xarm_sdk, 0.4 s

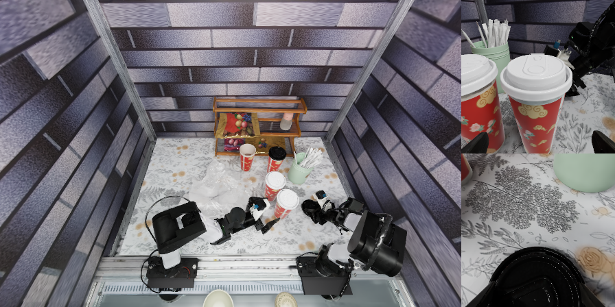R 249 -337 23, 65 39 -65, 51 -86 -2, 71. L 188 -101 144, 41 -91 -10, -91 -41 -1, 94. Camera -125 69 899, 64 0 -77, 0 -100 0
right.set_servo_cartesian([248.7, -336.8, 23.2, -178.5, -49.6, 29.3])
right.set_gripper_position(635)
left.set_servo_cartesian([188.3, -100.7, 144.4, -174.5, -84.3, -71.3])
left.set_gripper_position(847)

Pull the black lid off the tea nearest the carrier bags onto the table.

right.set_servo_cartesian([248.8, -339.8, 23.5, -180.0, -49.3, 30.1])
right.set_gripper_position(619)
left.set_servo_cartesian([188.7, -101.6, 145.7, -178.8, -84.5, -66.9])
left.set_gripper_position(850)
